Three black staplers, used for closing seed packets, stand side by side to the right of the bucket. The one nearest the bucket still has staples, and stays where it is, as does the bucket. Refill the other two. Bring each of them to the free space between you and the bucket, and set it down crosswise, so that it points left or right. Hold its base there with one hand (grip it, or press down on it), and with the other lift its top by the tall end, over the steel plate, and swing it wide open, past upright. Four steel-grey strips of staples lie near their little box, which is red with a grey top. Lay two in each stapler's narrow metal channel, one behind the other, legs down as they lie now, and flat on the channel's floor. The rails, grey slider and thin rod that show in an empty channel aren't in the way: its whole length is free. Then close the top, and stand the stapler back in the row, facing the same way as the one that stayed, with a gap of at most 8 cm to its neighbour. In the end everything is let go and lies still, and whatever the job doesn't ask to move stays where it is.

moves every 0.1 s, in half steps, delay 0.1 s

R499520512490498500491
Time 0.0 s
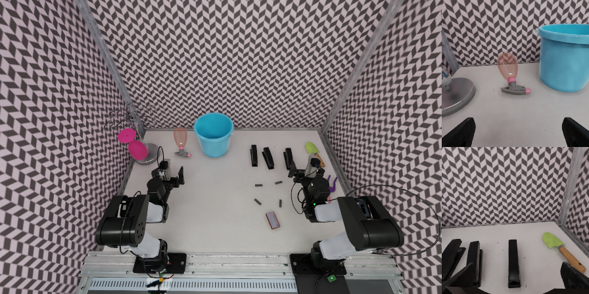C551 R595683375509508599600503491094 L443689376508516598600501491093

R497540523480498500491
R496562538470496500482
R495570546464494500486
R495558536472496501493
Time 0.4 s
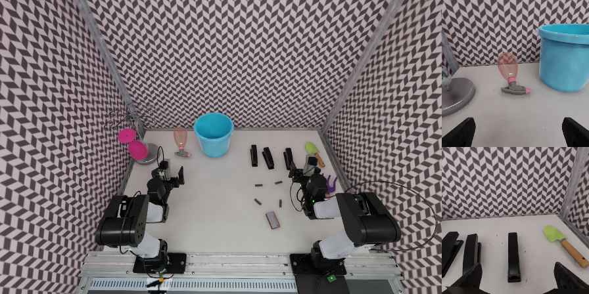C551 R595689378508517598600502492076 L443689376508516598600501491093

R495554529472496501487
R495550524474496501487
R495546526477496500493
R497540523480496500500
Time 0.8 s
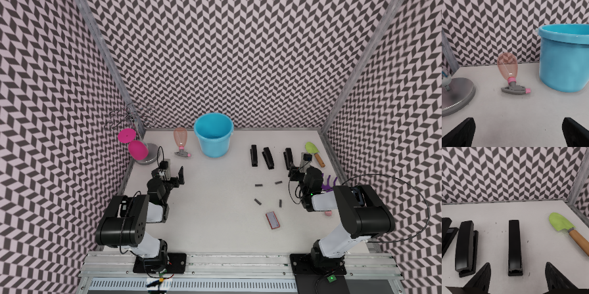C551 R594697383507530595600501493060 L443689376508516598600501491093

R498532516484496501500
R499524514487496500493
R499518514490498500493
R498516516492498501500
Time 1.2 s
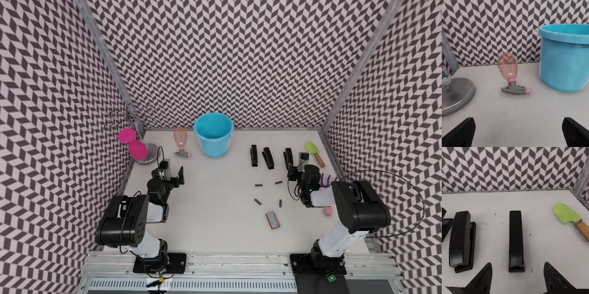C551 R594702384505538592600500494055 L443689376508516598600501491093

R498516516493498500500
R498516516493498500500
R498514516493498500500
R497506513
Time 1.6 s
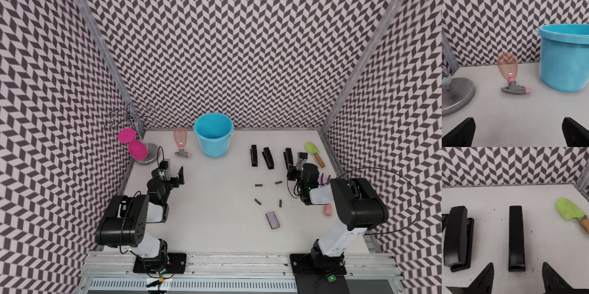C551 R594705386505542590600500494054 L443689376508516598600501491093

R497502510
R498500509
R498498509
R498498509
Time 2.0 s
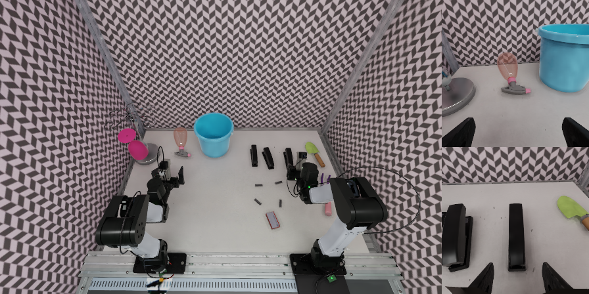C551 R594706386505544590600500494054 L443689376508516598600501491093

R497496510
R498496509
R499498504
hold
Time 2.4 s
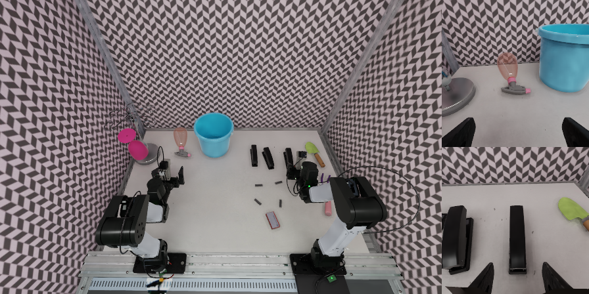C551 R593705387505543590600500495054 L443689376508516598600501491093

hold
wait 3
R502516517
R502530534
R504540551
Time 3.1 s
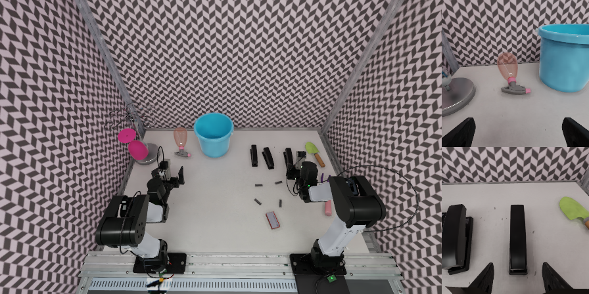C551 R593707388504545589600500495054 L443689376508516598600501491093

R503532555
R504518554510500500500
R502510547510500500500
R502506537510500500500
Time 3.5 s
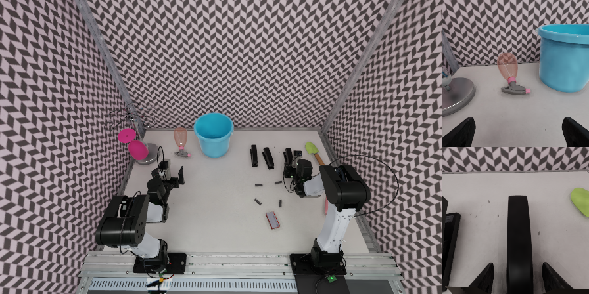C551 R594716396504547588600500495054 L443689376508516598600501491093

R502504530510500500500
R503502522507500500500
R503502520507500500493
R501500518507500500493
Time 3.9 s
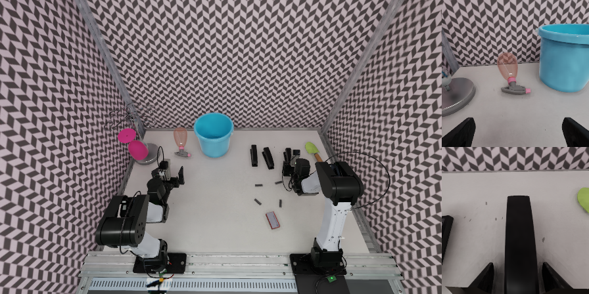C551 R594719399504547588600500495052 L443689376508516598600501491093

R502502517507500500500
R502504514
R502502514
R503500510
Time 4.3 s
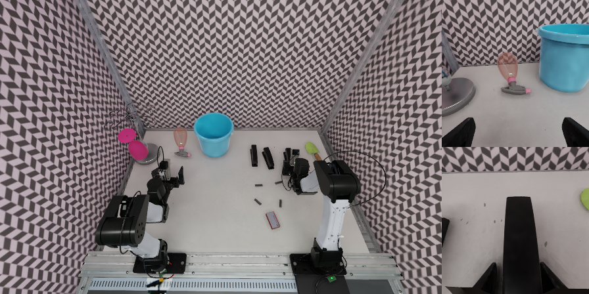C551 R594720402504545589600500495047 L443689376508516598600501491093

R502500504
hold
hold
R502502501503500500493
R500504500500500500493
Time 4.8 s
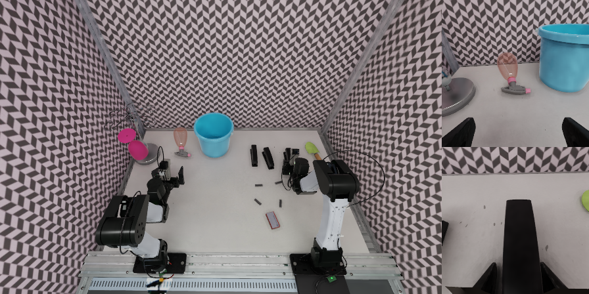C551 R594720403504544590600500496046 L443689376508516598600501491093

R501502498500500500476
R501504498500500500479
R501504498500500500489
R501504498498500499489
